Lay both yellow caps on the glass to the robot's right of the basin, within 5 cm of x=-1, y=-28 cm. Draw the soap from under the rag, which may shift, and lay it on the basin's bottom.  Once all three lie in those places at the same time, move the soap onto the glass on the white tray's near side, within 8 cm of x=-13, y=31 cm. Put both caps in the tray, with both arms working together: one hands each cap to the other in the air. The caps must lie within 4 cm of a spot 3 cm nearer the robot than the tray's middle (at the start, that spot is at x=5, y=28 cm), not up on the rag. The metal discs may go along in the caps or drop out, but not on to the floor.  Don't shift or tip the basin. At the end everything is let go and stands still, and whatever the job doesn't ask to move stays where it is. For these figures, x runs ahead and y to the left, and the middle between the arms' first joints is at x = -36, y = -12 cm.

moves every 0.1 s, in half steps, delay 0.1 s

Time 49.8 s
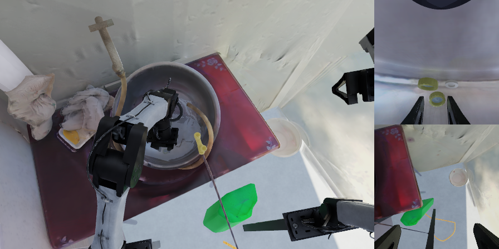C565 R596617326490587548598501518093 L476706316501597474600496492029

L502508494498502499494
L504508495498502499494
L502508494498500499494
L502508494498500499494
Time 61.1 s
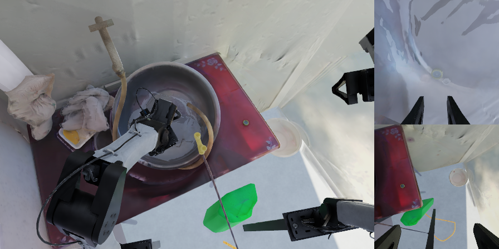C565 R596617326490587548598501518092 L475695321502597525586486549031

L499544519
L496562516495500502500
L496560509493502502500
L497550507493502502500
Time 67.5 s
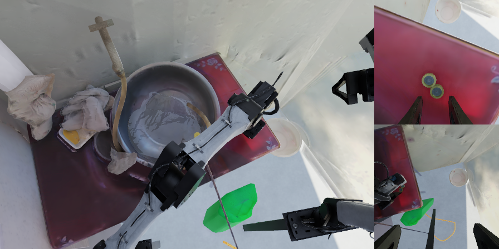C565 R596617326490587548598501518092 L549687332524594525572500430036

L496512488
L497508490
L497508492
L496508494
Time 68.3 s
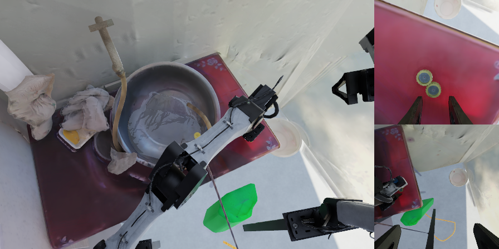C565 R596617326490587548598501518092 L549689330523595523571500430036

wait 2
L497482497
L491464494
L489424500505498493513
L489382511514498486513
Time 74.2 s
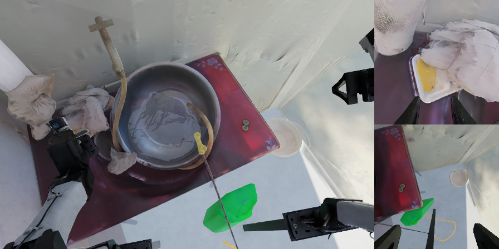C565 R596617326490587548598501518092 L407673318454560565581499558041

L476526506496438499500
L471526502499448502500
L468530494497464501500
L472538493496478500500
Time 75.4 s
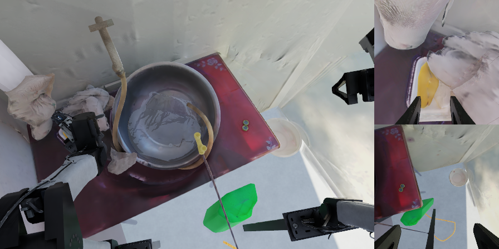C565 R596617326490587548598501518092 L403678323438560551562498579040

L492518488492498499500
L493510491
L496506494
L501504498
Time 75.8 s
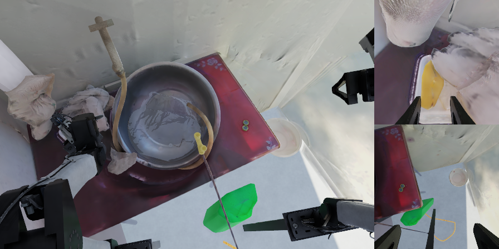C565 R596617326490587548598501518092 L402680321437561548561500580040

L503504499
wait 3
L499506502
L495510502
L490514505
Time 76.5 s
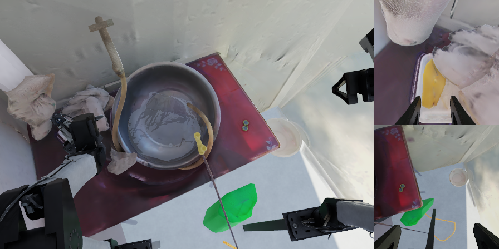C565 R596617326490587548598501518092 L402681321437562547561501580039

L486514507
L490516509
L492514510
L496510509
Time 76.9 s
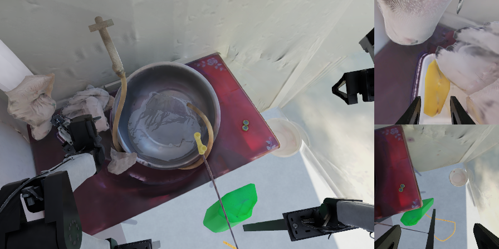C565 R596617326490587548598501518092 L399684321436562546560502580039

L498506510
L501506509
L502506507
L503506503
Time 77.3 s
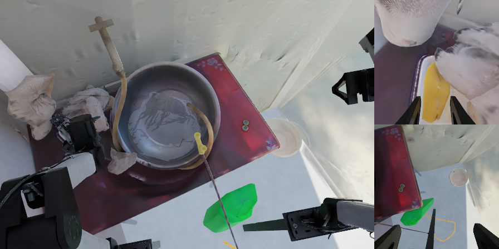C565 R596617326490587548598501518092 L398684322436561547560502580039

L503506503
L503506503
L504506501
L504506500501502498495
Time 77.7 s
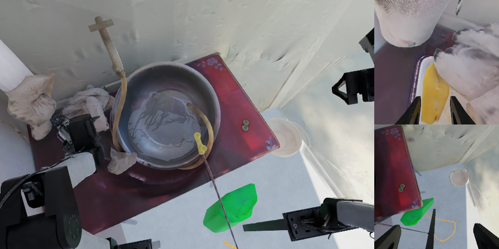C565 R596617326490587548598501518092 L398684323437561547561501580039

L503504499500500500495
L503504499500500500492
L501502496500500500492
L501500496500500500492
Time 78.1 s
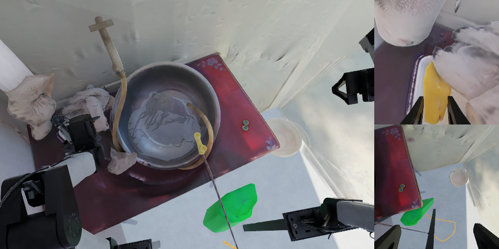C565 R596617326490587548598501518092 L399685323437561548561500579032

L501500496500500500495
L501500496500500500495
L501500496500500500506
hold
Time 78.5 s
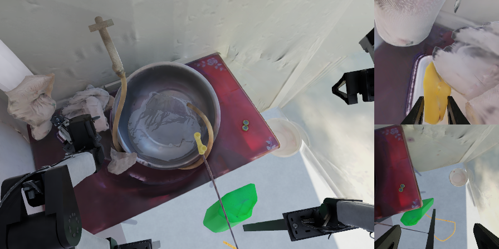C565 R596617326490587548598501518092 L399685323437561548561500579032

hold
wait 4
L501478503504500501500
L499458508507500503500
L502448507507500503500
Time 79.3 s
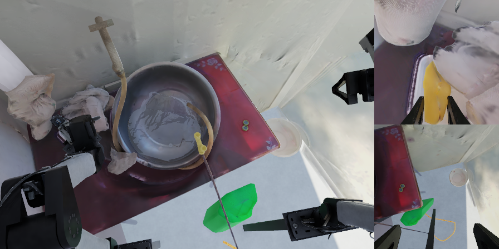C565 R596617326490587548598501518092 L399684322437562548561501579032

L503442508509498504500
L510448502507498503500
L517456496506498502500
L526458484506498502500
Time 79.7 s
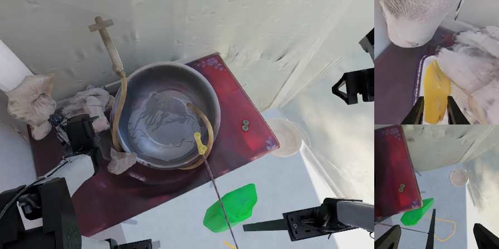C565 R596617326490587548598501518092 L401680320438562548562501579032

L530460473506496502500
L532456457504496501500
L530448445503496503500
L547438446504508501500
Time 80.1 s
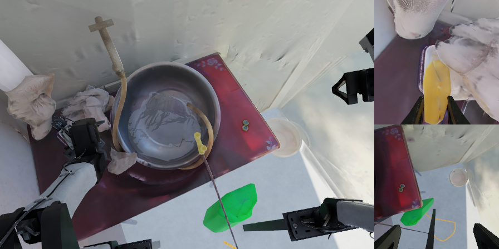C565 R596617326490587548598501518092 L407676312440565547564503577032

L565434450503518499500
L598436464498536493500
L622440475494550487500
L636450493489562485500
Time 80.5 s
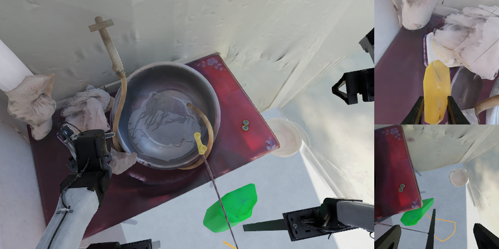C565 R596617326490587548598501518092 L422668302451569552576505565032

L639450512487570484500
L638450542483578483500
L637454556479582483500
L634478570473584487500
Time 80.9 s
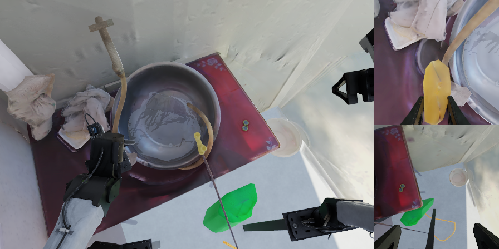C565 R596617326490587548598501518092 L443665303478581555595504532032

L632498574469586492500
L618524583468580498500
L607538594470576505500
L587558590476564508500
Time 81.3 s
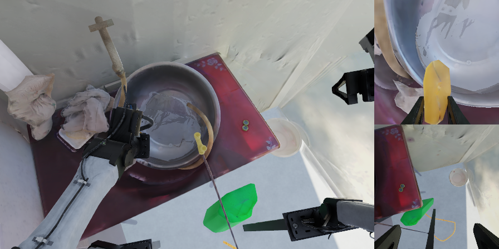C565 R596617326490587548598501518092 L461671315498592540600505492032

L573568583479554509500
L551572561490536505500
L537570549499524502500
L522562530504514500500
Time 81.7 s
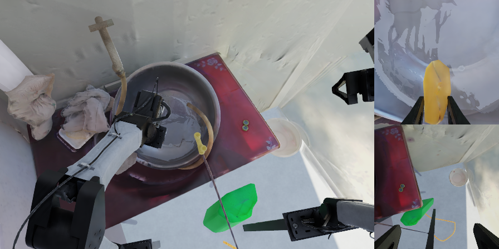C565 R596617326490587548598501518092 L469686324502595530596507472032

L513562511503510499500
L507564492497506501500
L505562487496504500500
L505548493
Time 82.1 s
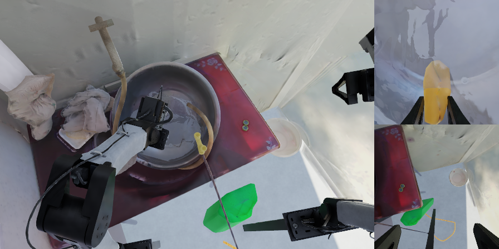C565 R596617326490587548598501518092 L469694324503595532595508470032

L507544498
L508532501498504499521
L508522501498504499521
L507512503498504499512
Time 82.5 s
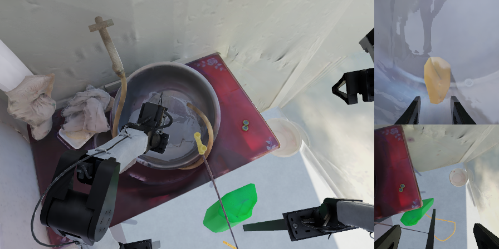C565 R596617326490587548598501518092 L469698323502595532595508469052

L509510504
L509510506
L509510504
L509506506
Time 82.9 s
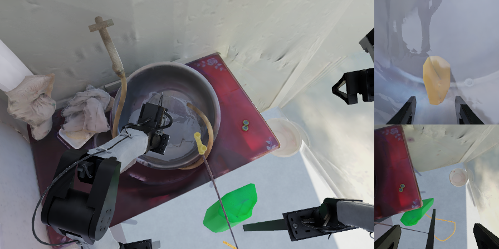C565 R596617326490587548598501518092 L469700323502595530595507469052

L508498507
L505496509
L505494509
L503494508
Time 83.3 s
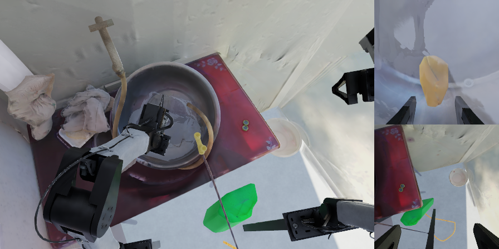C565 R596617326490587548598501518092 L470700323503595530594507468052

L503494510
L502494507
L500496504
hold
hold
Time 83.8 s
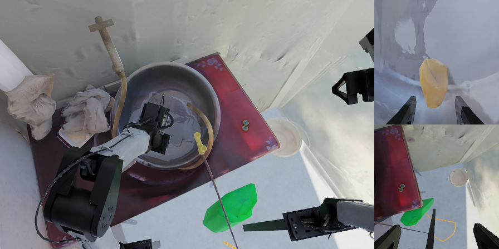C565 R596617326490587548598501518092 L470700324503595531594507468052

R477526499496498499488 L500492500
R453552499492498499488 L498486499497498501500
R424590496486498497482 L500476500495494502500
R412608493483502495487 L499470502491490501500
R407618491481506495482 L500468506491488501500
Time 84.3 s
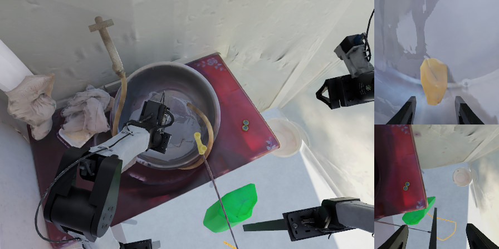C565 R580631326487590542596501527065 L470696324502596527595507468052

R409618492481508493488 L499472508491484501500
R410624494480510492483 L497486503493486502500
R410630494478510491488 L496498499496490500500
R412632495478510491482 L495504491496492500500
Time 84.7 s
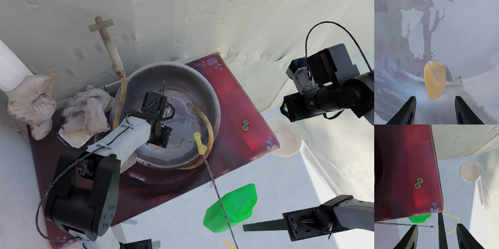C565 R564648326489594534596501529045 L471693326502597525596506471052

R412630495480510492487 L495504491497494503500
R428624497482508491493 L495504491497494503500
R444620499486508492500 L495504491497494503500
R471602503490508492500 L496504494
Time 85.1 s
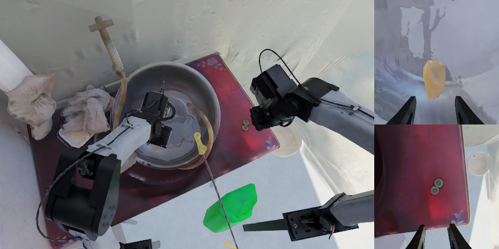C565 R549668327491596525596502528032 L471693325502597524596505473052

R490588505494506493500 L495504496
R504556501496504494500 L495502496
R508532497498504495500 L494502498
R508516497 L496502499
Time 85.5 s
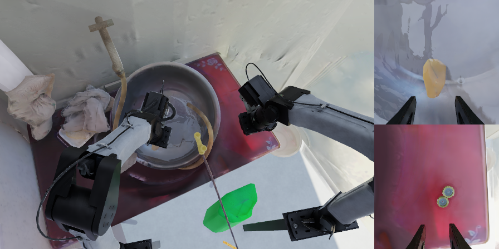C565 R547678327492597523596502527032 L471693325501597524596505474052

R508512497
R508512497
R508512497
R505510498
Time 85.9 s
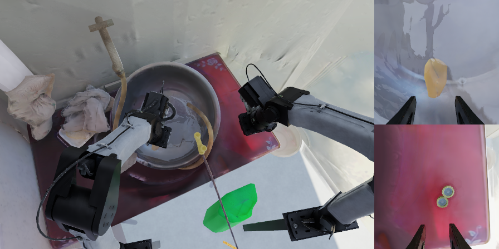C565 R547678327493597523597501526032 L470693325500597524596506474052

R503508497
R503506499
hold
hold
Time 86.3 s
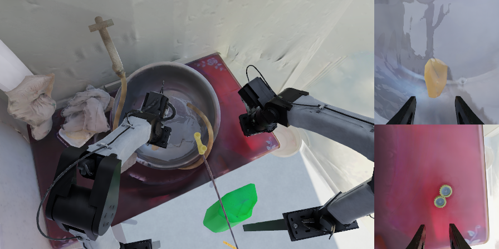C565 R548679327494597523597500525032 L470694325500597524596506474052

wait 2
R500514504 L499516502
R505530510 L499530504
R506544511 L499542508
R509550510 L498548510
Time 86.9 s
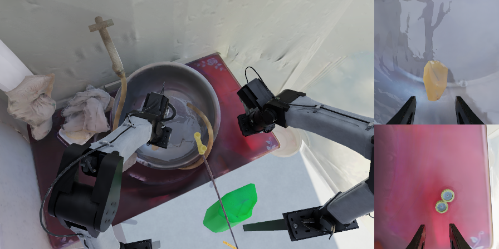C565 R547683328493597524597500525032 L471697326500597524596506474052

R507540509 L496546505
R510532508 L495540502
R508520507 L494530500
R508516507 L493522502
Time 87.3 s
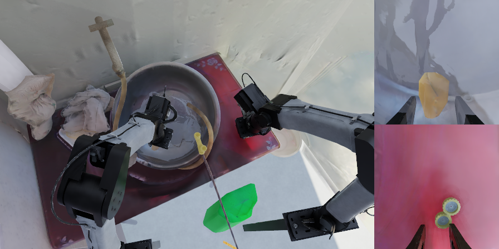C565 R547689330494597524597500525032 L471703327500597524596506474052

R509514504 L494514500
R511514500 L494510498
R512514498494498498500 L494508498
R512514498494498498500 L494506498
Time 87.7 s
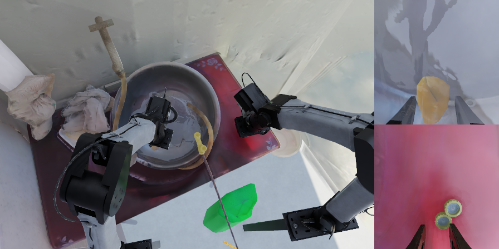C565 R546689330493597525597500526032 L471704328500597524596506474052

R512514498494498498500 L494506498
R512514498494498498500 L494506498
R509510499496498499495 L496506499500502500495
R504504500498500499495 L496504499498502499495
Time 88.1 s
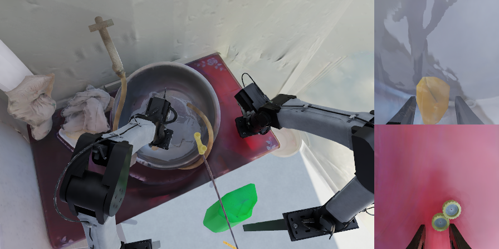C565 R547690330493597523596501526029 L471705327500597524596506474050

R507504498499500497494 L496502499498502499494
R507504498499500497494 L498500499500500500494
R507504498499500497494 L498500499501500498494
R505504498499500497494 L500500500501500498494
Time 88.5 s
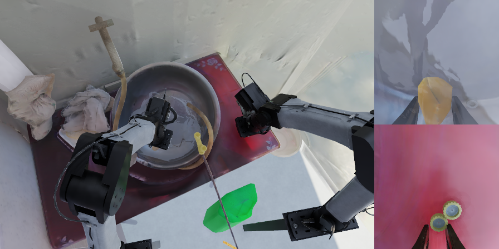C565 R547690330493597523596501527021 L471705327500597523596506473041

R505504498499502497494 L500498500501500498494
R505504498499502497494 L501496503501500498494
R505504498499502497495 L501496503500500500495
R505504498499502497495 L501496503500500500495
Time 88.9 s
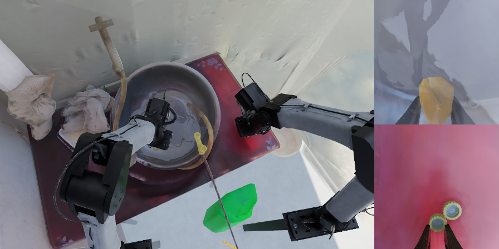C565 R547690330493597523596501527019 L471705327500597523596506473039

R505504498499502497507 L499496502500500500507
R505504498 L501496503
R505504498 L501496503
R505504498 L501496503
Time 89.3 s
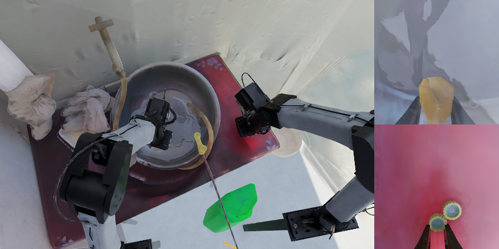C565 R547690330493597523596501527019 L470705327500597523596506473039

R505504498 L501496503
R505504498 L501496503
R505504498 L500496504
R505504498 L500496504
R505504498 L500498504
R505504498 L502498505
R505504498 L502498505
R505504498 L503498503
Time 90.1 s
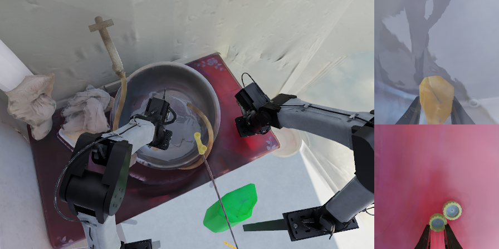C565 R547690330493597523596501527019 L470705327500597523596506474039

R505504498
R505504498
R505504498
R505504498499500497514 L500484496
R505504498499500497512 L500468489
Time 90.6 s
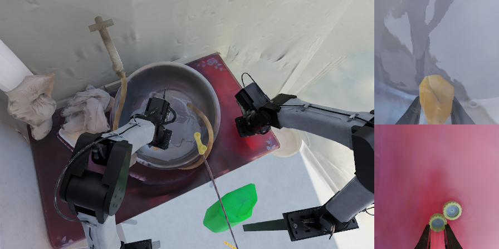C565 R548690331494597524596500527024 L470705327500597523596506473039

R501504498498500499506 L496430477503498499500
R495504496 L495392470505496498500
R495504496 L487362456513484494500
R493504495 L479358440514474493500
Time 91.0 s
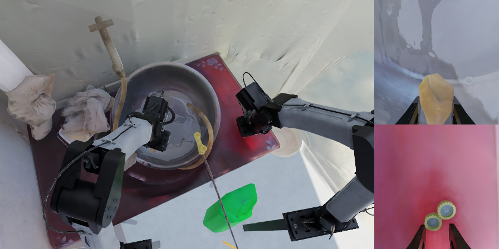C565 R548690331495597524597499526031 L469693321499598521596506474039

R493500497 L458374417511458489500
R492498499 L442394402505446487500
R490494503 L416430398500438489500
R489490506 L400454398499438491500
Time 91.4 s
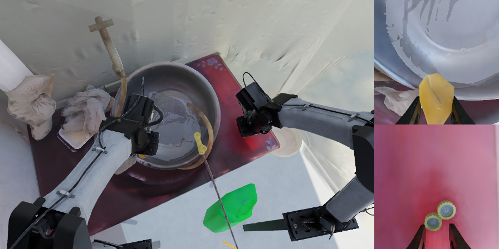C565 R548690331495597523597499526031 L460672308499597525600502496039

R486492509 L383486398494440493500
R486496509 L375502397491444494500
R486498509 L371518408487452495500
R488502508 L370528414485462494500
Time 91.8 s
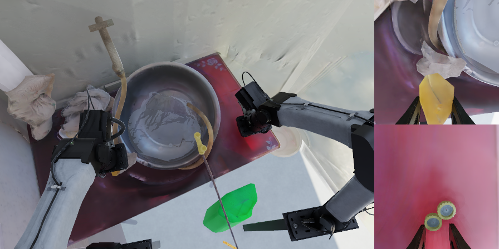C565 R548690331495597522597499526031 L436669293493598520595501531039

R488502508 L371542430484474492500
R488504508 L373550435482482491500
R489504506 L392564447483492489500
R489504506 L410570462487496490500
